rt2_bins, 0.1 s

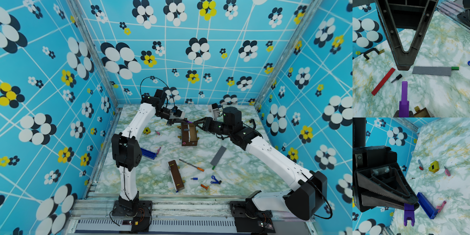R 329 -27 304, 47 81 -35, 30 -52 -80, 23. L 357 28 286, -16 -91 -39, -85 33 -41, 7. Camera -118 69 883, 64 1 -77, 1 -100 -1

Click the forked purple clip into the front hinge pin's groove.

0 127 129 128 127 127 129 189 128 128 128 128 128 128 255
